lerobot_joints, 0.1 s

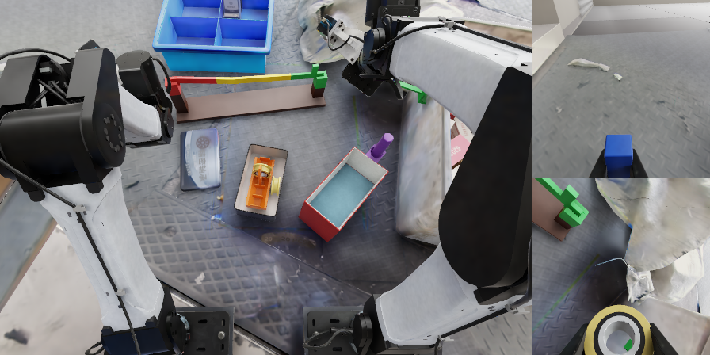R joints 0 106 75 -21 14 -54, 481 -204 221, 60 -23 -77, 55 -58 60, 45. L joints 8 131 62 51 -47 -13, 497 361 162, 54 81 -21, 83 -56 -2, 16. Camera 56 4 659, 39 0 -92, -1 -100 0
{"right_j1.pos": 0.0, "right_j2.pos": 105.7, "right_j3.pos": 74.7, "right_j4.pos": -20.9, "right_j5.pos": 13.5, "right_j6.pos": -54.2, "right_grip.pos": 48, "left_j1.pos": 7.9, "left_j2.pos": 131.4, "left_j3.pos": 62.2, "left_j4.pos": 51.1, "left_j5.pos": -46.5, "left_j6.pos": -12.5, "left_grip.pos": 17}

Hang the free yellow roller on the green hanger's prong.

{"right_j1.pos": -0.5, "right_j2.pos": 103.5, "right_j3.pos": 73.0, "right_j4.pos": -18.6, "right_j5.pos": 16.3, "right_j6.pos": -60.9, "right_grip.pos": 32, "left_j1.pos": 7.3, "left_j2.pos": 136.2, "left_j3.pos": 64.5, "left_j4.pos": 55.1, "left_j5.pos": -52.1, "left_j6.pos": -14.4, "left_grip.pos": 0}
